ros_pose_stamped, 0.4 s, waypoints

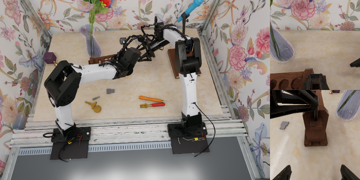R 432 -69 116, -13 85 -51, 99 15 -1, 77. L 408 26 167, 92 17 -36, 14 -99 -10, 15. Camera -191 -34 829, 47 -1 -88, -4 -100 -1
right_pose: {position: {x: 0.4321, y: -0.0686, z: 0.1155}, orientation: {x: -0.568, y: -0.656, z: -0.321, w: 0.380}}
right_gripper: {position: 0.0770}
left_pose: {position: {x: 0.4080, y: 0.0258, z: 0.1667}, orientation: {x: -0.825, y: -0.030, z: -0.558, w: 0.080}}
left_gripper: {position: 0.0153}

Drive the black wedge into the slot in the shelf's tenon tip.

right_gripper: {position: 0.0776}
left_pose: {position: {x: 0.4085, y: 0.0252, z: 0.1646}, orientation: {x: -0.825, y: -0.031, z: -0.559, w: 0.080}}
left_gripper: {position: 0.0000}
